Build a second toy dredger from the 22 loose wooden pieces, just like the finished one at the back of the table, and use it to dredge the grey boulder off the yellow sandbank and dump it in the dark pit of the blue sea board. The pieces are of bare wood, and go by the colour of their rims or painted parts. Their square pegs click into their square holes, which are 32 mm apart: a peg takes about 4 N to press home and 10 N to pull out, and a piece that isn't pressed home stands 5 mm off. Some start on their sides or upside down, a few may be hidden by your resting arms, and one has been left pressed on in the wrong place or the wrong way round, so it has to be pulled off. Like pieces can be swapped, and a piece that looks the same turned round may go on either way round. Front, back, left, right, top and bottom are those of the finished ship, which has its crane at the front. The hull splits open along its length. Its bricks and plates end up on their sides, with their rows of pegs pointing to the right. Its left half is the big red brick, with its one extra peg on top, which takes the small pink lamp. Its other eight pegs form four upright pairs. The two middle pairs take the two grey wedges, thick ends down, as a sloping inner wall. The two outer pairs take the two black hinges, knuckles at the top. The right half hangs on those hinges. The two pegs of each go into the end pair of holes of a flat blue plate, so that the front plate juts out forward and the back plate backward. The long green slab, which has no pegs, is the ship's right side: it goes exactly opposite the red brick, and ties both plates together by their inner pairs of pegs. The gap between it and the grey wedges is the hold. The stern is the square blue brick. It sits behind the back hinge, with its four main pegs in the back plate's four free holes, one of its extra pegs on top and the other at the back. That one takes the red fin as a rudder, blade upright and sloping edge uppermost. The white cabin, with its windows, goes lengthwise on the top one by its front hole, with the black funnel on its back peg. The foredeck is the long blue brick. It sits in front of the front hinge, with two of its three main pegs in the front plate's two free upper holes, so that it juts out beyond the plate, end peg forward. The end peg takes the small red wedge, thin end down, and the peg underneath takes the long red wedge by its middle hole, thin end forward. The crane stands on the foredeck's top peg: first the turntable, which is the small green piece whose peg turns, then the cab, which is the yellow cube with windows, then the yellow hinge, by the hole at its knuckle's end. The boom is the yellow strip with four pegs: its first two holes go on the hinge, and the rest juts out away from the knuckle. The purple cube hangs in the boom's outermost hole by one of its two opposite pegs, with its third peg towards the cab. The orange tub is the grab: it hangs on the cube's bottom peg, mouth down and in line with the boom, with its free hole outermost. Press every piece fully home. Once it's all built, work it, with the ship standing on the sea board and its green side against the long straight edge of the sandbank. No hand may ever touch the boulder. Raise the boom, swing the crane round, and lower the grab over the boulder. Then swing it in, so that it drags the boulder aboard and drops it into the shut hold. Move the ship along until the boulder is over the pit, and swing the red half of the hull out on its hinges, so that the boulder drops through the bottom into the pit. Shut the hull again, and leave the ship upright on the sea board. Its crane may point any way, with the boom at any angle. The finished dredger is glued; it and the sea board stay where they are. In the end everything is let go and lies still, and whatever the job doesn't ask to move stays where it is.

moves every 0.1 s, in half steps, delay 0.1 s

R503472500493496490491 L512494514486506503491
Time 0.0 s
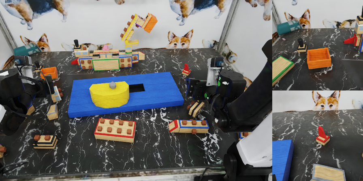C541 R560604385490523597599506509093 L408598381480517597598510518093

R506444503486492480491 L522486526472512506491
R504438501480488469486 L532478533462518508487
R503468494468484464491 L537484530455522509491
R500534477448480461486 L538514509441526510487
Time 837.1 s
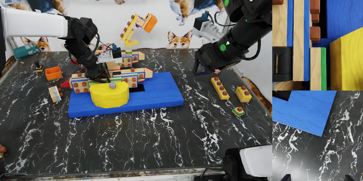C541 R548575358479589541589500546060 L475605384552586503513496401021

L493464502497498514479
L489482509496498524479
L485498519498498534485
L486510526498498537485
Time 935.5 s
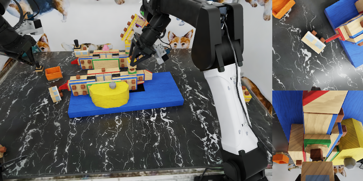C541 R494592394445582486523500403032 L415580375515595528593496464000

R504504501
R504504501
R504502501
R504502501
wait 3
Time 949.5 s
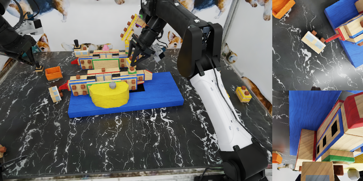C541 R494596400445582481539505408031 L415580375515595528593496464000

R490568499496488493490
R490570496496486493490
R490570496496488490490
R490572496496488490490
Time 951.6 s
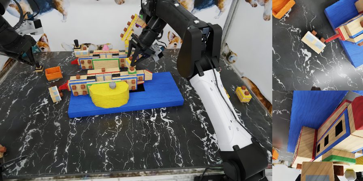C541 R493596399444581481545510411031 L415580375515595528593496464000

R493566499496494487490
R493566496494494486490
R494558497490504485490
R496548501487512485490
R496542501483522483490
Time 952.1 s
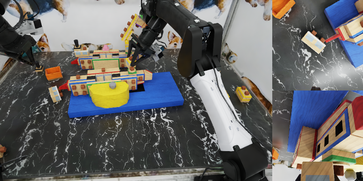C541 R493596400444581481543509410031 L415580375515595528593496464000

R497536503480526483490
R496516501484536488490
R494498503490546490490
R494492503496548493490
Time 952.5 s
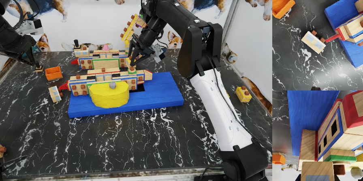C541 R494596400444582484529501404031 L415580375515595528593496464000

R492490506498548493490
R489490506500534497490
R487492504501520499490
R487492502503510500490
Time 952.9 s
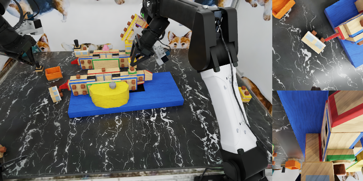C541 R495596401445583492511498401031 L415580375515595528593496464000

R489492500503506500490
R490492499
R489492497
R490492499
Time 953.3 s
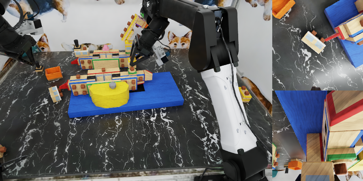C541 R494596401445583492510497401031 L415580375515595528593496464000

R491492497
R491492497
R491492497
R491492497
R491492497
R491492497
R491492497
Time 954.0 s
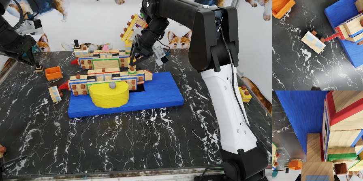C541 R494596401445583493509498400031 L415580375515595528593496464000

R494492497
R499492499
R501492499
R501492499
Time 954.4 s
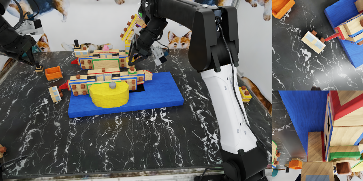C541 R493596401445584494509499400031 L415580375515595528593496464000

R501492499
R501492499
R501492499
R501492499
R501492499
R501492499
R501492499
R501492499
R501492499
R500490497
R497486494501504501490
R497488492
R498490490
R500496494
R500502492
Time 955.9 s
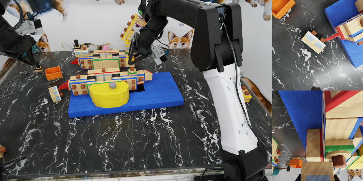C541 R493594400445584497508501400031 L415580375515595528593496464000

R501504490
R503504489
R504504487
R507504487
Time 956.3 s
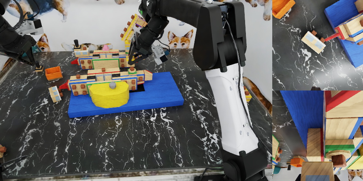C541 R493594400445583498507503400031 L415580375515595528593496464000

R508506486494500500490
R511506486494500500490
R514504486492500500490
R517506486490500499490
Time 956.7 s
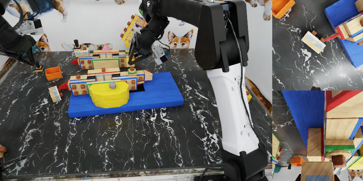C541 R493594400444583500507504400031 L415580375515595528593496464000

R517506486490498499490
R517506483490498499490
R515506481490498499490
R514506483490498499490
R514506483490498499490
R514506483490498499490
R514506483490498499490
R514506483490498499490
R511506483490498499490
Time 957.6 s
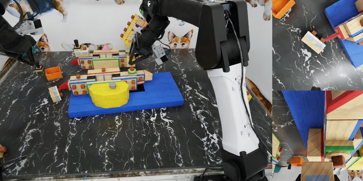C541 R495594400445583499507504400031 L415580375515595528593496464000

R507504481492498500490
R501502484492498500490
R500502486493498502490
R497502489493498502490
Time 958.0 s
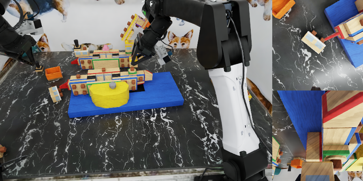C541 R496594399445584498507503400031 L415580375515595528593496464000

R497500489494498503490
R497500489494498503490
R497502489493498502490
R496502487493498502490
R496500487494498503490
R497502489493498502490
R497502489493498502490
R497500489494498503490
R497500489494498503490
R497502489493498502490
R496502487493498502490
R496500487493498502490
R497502489493500502490
R497502489493500502490
R497500494494500503490
R499500501494500503490
R497494503494500503490
R493488504494498503490
R490486502493498502490
R487490507
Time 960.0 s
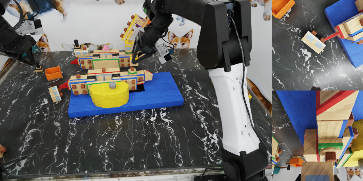C541 R497590398445584497507501400031 L415580375515595528593496464000

R486506509
R487516510
R486520509
R485520507
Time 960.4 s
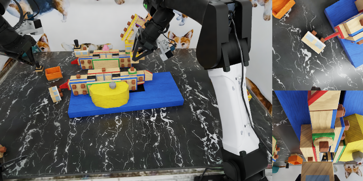C541 R497588396446584495507498400031 L415580375515595528593496464000

R483518503
R482510502506500506490
R477494503513500507490
R476484505516500510490
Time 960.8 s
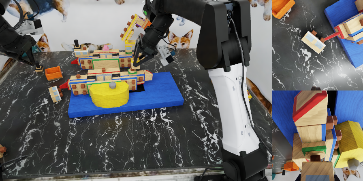C541 R498592392448585490508493401031 L415580375515595528593496464000

R476484510516502510490
R478490517514502508490
R478494523511502508490
R479496524510502507490
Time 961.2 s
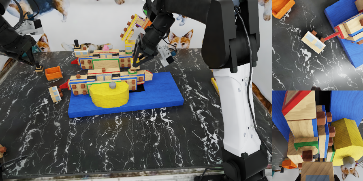C541 R498591391447584492508496400031 L415580375515595528593496464000

R479496522510500507490
R479496522510500507490
R481496523510500507490
R479496522510500507490
R479496522510500507490
R479496522510500507490
R479496522510500507490
R479496522510500507490
R482496519509502506490
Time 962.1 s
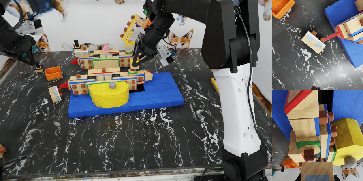C541 R496591392446584494508498400031 L415580375515595528593496464000

R488498516507502504490
R492500511
R496500507
R497502506
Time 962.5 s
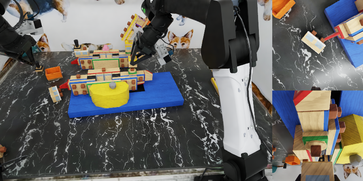C541 R495590393445583496507500400031 L415580375515595528593496464000

R499502504
R499502504
hold
hold
hold
R499502504
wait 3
R497504503
R496504501
R496510501
R497516500
R499520499
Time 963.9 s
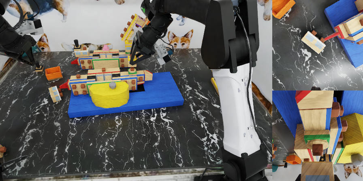C541 R495590394444583497507501400031 L415580375515595528593496464000

R501518499
R501510499
R501506499
R501506499
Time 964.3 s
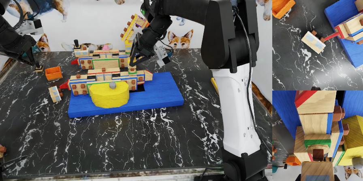C541 R495592394444583497507501400031 L415580375515595528593496464000

R503506497
R503504497
R503504497
R503504497
R503506497
R503506497
R503506497
R503504497
R503504497
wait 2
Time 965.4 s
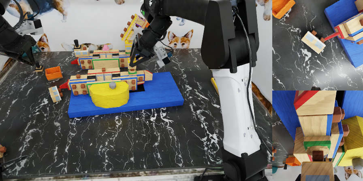C541 R495592394445583496507500400031 L415580375515595528593496464000

hold
R501504499
R501506499
R501506499
R500504500
hold
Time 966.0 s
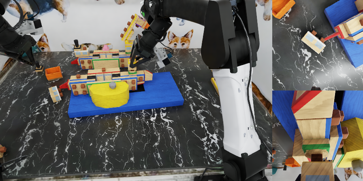C541 R495593394445583496507500400031 L415580375515595528593496464000

hold
R500506500
R500508500
R500510500
R500514500
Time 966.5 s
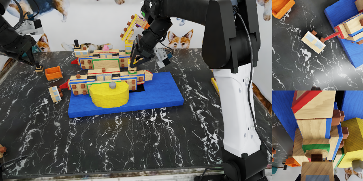C541 R495593394444583497507501400031 L415580375515595528593496464000

R500514500
R500512500
R500514500
R501514501
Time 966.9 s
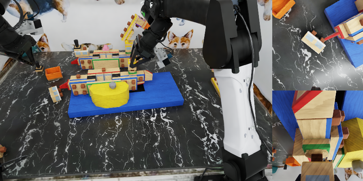C541 R495593393444583497507501400031 L415580375515595528593496464000

R501514501
R500514500
R500512500
R500514500
R500512500
R500514500
R500514500
R500514500
R500514500
R500514500
R499500501
R497486500
R496486501
R496488504
R499502501
R501510501
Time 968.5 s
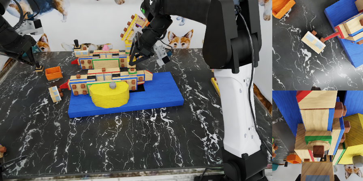C541 R494591394444583498507503400031 L415580375515595528593496464000

R501510501
R501510501
R501510501
R501510501
R501510501
R501508501
hold
